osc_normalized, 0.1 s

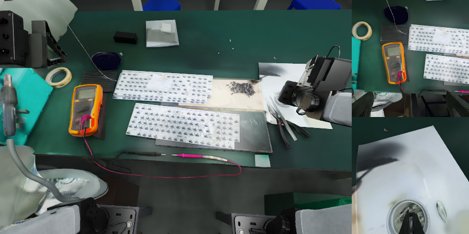R 409 -351 56, 66 -27 -70, -37 -93 1, 5. L 278 278 321, 51 1 -86, 2 -100 0, 92. Camera 56 3 530, 46 6 -89, 6 -100 -4

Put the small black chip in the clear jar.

[-0.003, -0.001, -0.021, 0.000, 0.000, 0.000, 1.00, 0.000, 0.000, 0.000, 0.000, 0.000, 0.000, -1.00]
